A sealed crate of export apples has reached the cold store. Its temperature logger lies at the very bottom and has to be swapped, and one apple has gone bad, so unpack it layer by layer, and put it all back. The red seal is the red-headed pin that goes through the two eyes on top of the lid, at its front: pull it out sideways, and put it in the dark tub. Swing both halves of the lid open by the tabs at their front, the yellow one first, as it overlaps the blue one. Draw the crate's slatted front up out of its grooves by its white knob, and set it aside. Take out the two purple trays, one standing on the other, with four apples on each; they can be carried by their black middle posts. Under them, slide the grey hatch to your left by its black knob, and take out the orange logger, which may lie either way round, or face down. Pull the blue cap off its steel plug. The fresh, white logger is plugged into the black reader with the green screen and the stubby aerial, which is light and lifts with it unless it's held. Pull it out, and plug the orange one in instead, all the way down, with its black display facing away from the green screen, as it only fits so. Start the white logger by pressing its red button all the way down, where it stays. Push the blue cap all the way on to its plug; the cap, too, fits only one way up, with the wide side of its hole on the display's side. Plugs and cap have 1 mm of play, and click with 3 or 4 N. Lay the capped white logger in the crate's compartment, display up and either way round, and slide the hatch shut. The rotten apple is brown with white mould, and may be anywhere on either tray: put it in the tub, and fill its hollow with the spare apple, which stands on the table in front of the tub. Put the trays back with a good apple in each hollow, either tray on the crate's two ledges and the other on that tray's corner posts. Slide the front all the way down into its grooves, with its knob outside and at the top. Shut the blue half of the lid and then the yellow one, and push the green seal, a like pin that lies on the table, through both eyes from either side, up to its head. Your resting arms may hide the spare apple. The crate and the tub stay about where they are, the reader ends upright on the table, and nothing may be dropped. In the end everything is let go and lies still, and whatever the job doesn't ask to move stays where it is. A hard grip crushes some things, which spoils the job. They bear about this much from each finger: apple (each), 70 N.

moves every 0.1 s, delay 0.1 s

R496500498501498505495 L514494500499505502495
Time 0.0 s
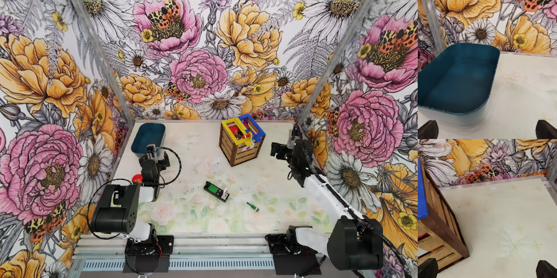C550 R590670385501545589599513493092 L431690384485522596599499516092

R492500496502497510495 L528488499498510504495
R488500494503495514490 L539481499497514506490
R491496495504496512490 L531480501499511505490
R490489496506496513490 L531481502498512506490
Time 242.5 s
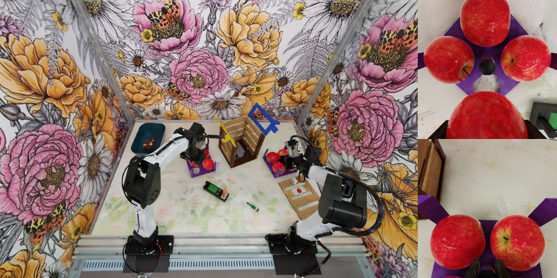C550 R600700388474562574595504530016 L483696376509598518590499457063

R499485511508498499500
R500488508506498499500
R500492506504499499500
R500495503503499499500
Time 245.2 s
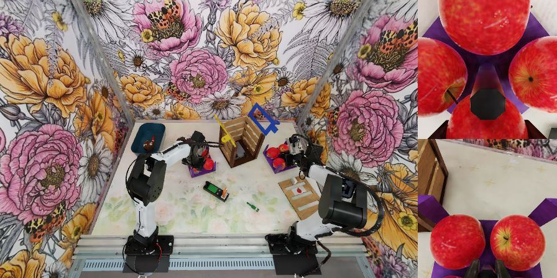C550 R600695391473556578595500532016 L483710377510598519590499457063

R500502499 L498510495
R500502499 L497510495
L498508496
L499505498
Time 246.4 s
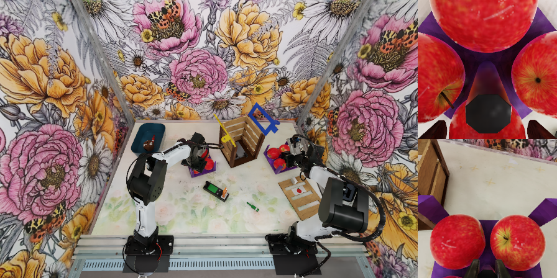C550 R601690387475555580595498531016 L483713376510598518590499457076

R500474480500500500500
R496479477497499501500
R494477474496500501500
R485465469497500499500 L497477494
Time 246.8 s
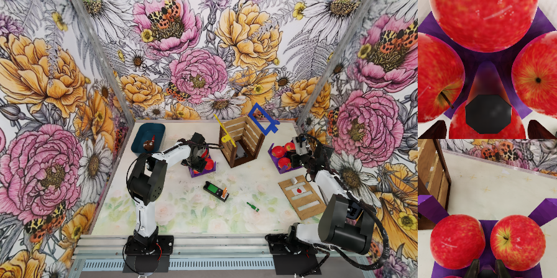C550 R602682382477553582596496529016 L483713376509598518590499457077

R476458467497500497500 L495455490
R468455465495501494500 L493444486506503499500
R461455466493501493500 L494437487514506498500
R466463469491503494500 L494448486517509498500
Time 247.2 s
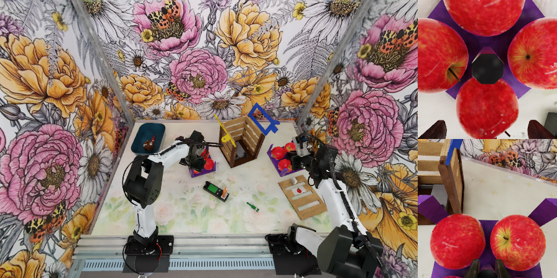C550 R593668372478553582594491532016 L481704373510598519590499456077

R475473471490506495500 L492466485516510500500
R483482473489509495500 L494478489516510501500
R495492481490510496500 L499485496512508501500
R493487486492509497500 L501479499515509499500
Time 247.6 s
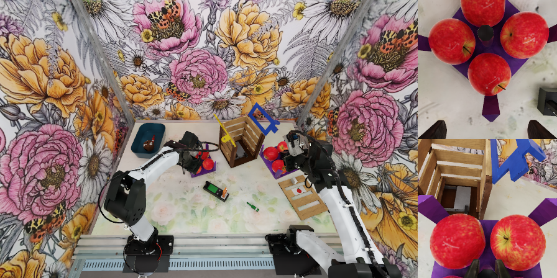C550 R579658363477558578592487537016 L478695367513594530587504450077

R489480490494508498500 L501474499518509498500
R486474492496507498500 L499474495519510499500
R479472504497503503500 L499470496520510498500
R479477514497503506500 L500469498521511498500
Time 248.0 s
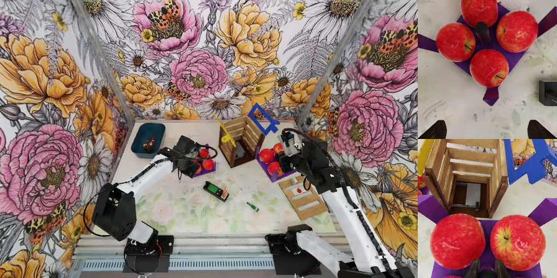C550 R571651358475561575591489539016 L476690364518589542582510444077

R479482521496502508500 L500472497520510499500
R478485528497502507500 L500471496521510499500
R478483533498501507500 L500470497521511499500
R477481537500501507500 L500471496521511498500
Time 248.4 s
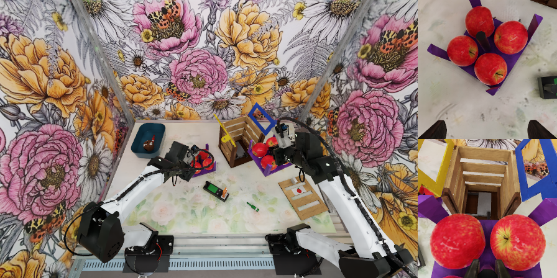C550 R563647365471563572591496541016 L474684360523581554577519439077

R479482542501502506500 L500470497521511498500
R480482546503503504500 L500470496521511498500
R481482550504503503500 L501469496521511498500
R482485552505503502500 L501469495520511498500
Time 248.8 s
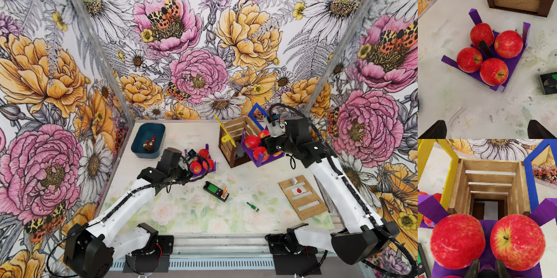C550 R557646374468564570591500542016 L473679357528572563571528436077

R483488552505504502500 L500469495520511497500
R483490552504504501500 L500469495520511497500
R483491552504504501500 L500469494520511497500
R483491552505504501500 L502469493521512497500
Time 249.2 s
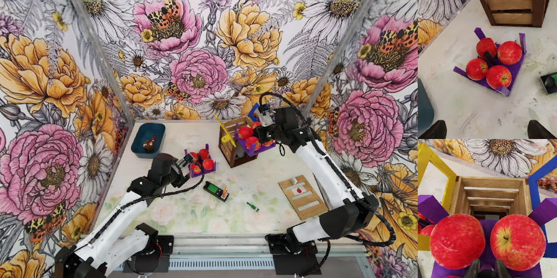C550 R550647390466564569590501543016 L471673353536560572566539435077

R484492551505504501500 L502468492521512497500
R485499549505505501500 L502468491521512498500
R486506547505505501500 L502466490522513498500
R488510541504505501500 L502468491521512498500
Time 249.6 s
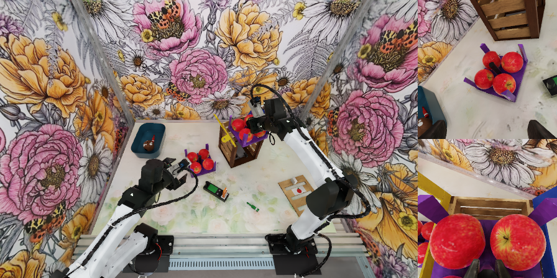C550 R546649401466564569590501543016 L469668350542549577561547436077

R493504530504504500500 L501466488522514498500
R497494520505504500500 L501463485525516498500
R500488513505504500500 L504468488520513498500
R500488511505504500500 L506470487520514498500
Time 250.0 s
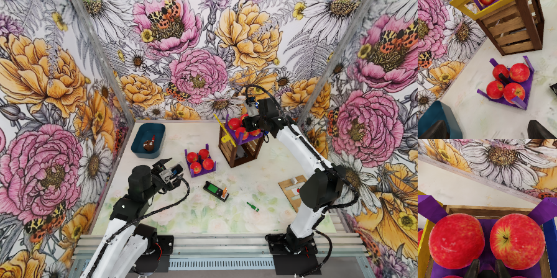C550 R543654408466564569591502542016 L466659346550531581557559443077

R500488511505504500500 L507472487519514499500
R500489511505504500500 L504472486519513499500
R500490510504503500500 L505474488516511499500
R501494508503503500500 L507476489515511499500
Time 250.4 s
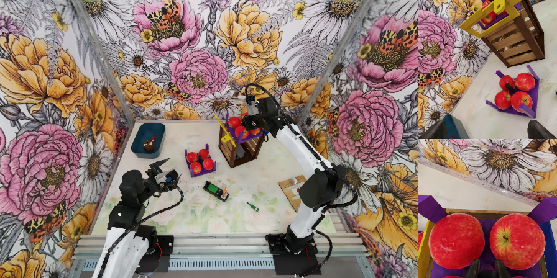C550 R543651409467562571591501541016 L466656343556522580553564445077

R501499505 L506479489514510499500
R501502502 L504479489514509500500
R500503500 L504478489513509500500
R499502499 L504479489513509500500
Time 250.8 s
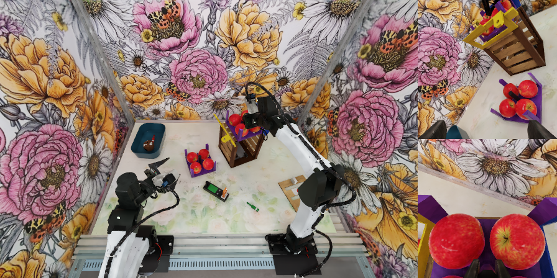C550 R544650411469561573592500539016 L466652341562514577550569448077

L504480489513508500500
L504482490512508500500
L505485492510506500500
L505487494508505501500
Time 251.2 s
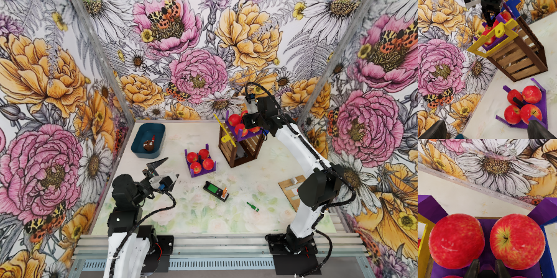C550 R543650410469561573592500539016 L465650340565509576549572450077

L505489494506504501500
L504490495506503501500
L503490496505502500500
L502491496505502500500
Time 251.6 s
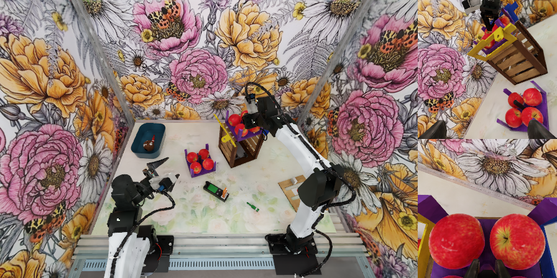C550 R543650410469561573592500539016 L466649339567507574547573451077

L501493498503501500500
L501496499
hold
hold
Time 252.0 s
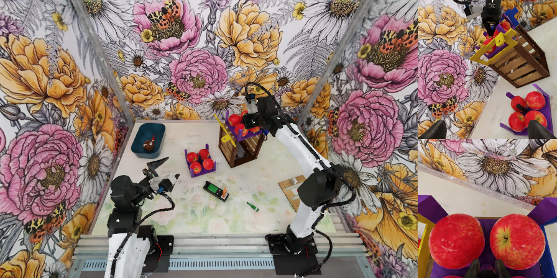C550 R543650410469561573592500539016 L467647338568505573546575452077

hold
R500501500497499500500
R499501500495499499500
R499501500495499499500
R499500499496500499500
R501501496497500499500
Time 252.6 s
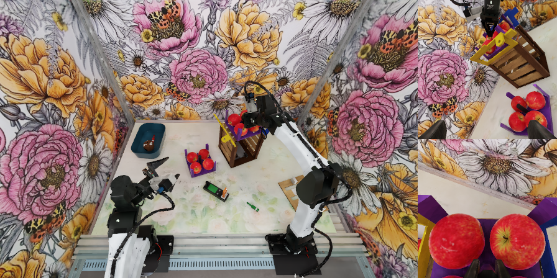C550 R543651412469562572592500539016 L467647338568505573546575452077

R501500496
R501499497
R501498498
hold
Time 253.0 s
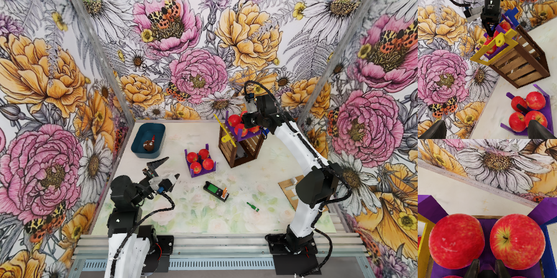C550 R543651411470564571592500539016 L467647338568505573546575452077

hold
R500502500
R500503500
hold
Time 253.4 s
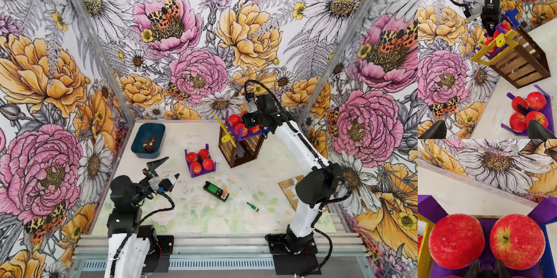C550 R543650410470564571592500539016 L467647338568504573546575453077

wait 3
R499504500
R499507500502500501500
R499513500
R499517499
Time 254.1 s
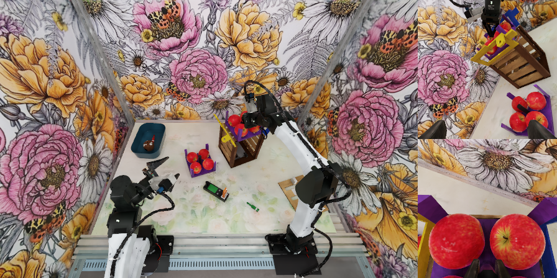C550 R543652411470564570592500539016 L467647338568504573546575453077

R500516497503500501500
R500512498505500502500
R500513499507500502500
R499511498508500503500
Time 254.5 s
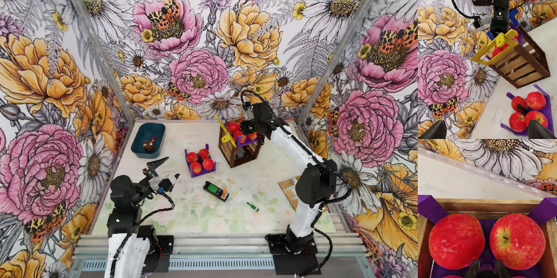C550 R543668411471569566592501539016 L467647338568505573546575452077

R499510499509500503500
R499508500510500503500
R498507501510500504500
R498507501510500504500
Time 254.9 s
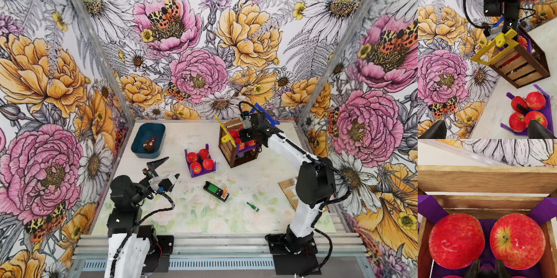C550 R543680410471569566592501539016 L467647338568505573546575452077

R498509501510500503500
R498510502509500503500
R498503502508500503500
R497503503507500502500
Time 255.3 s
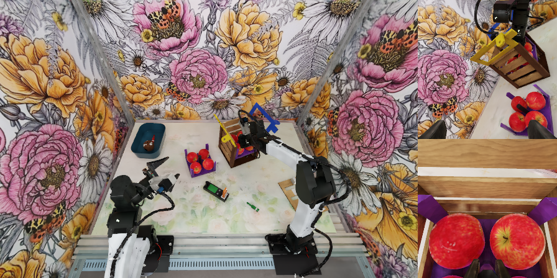C550 R543688409470567568592501539016 L467647338568505573546575452077

R497506504507500502500
R498511503505500502500
R499515501503500501500
R499516501
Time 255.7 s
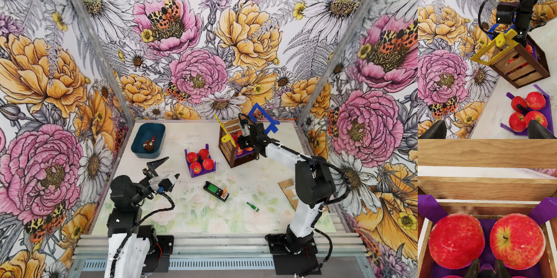C550 R543689410469564571592500540016 L467647338568505573546575452077

R499515502
R498513502
R498513502
R498513502
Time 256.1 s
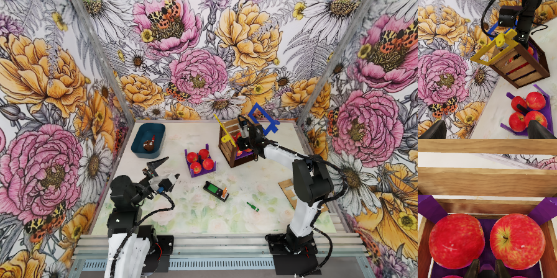C550 R542693411469564571592500540016 L467647338568505573546575452077

R498514501
R499511500
R499509499
R500506498
